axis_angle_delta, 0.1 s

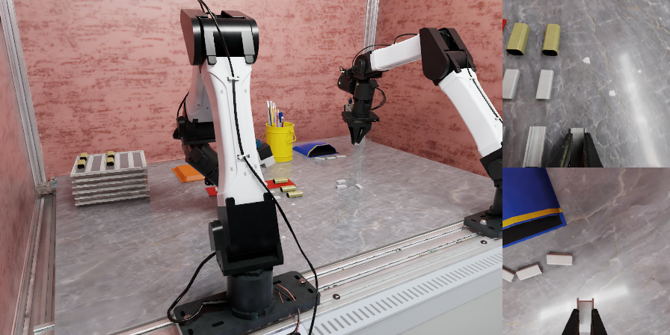R 492 -322 66, 16 -6 -98, -36 -93 -1, 13. L 304 138 15, -10 -70 -71, -99 14 1, 13. Camera -370 485 360, 85 -42 -32, -44 -90 0

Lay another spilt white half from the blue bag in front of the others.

right position: -0.1 0.2 0.2; rotation: 0.05 0.42 0.91 0.5; gripper: 0.7
left position: 0.0 0.0 0.0; rotation: 0.39 -0.31 -0.87 0.1; gripper: 1.0
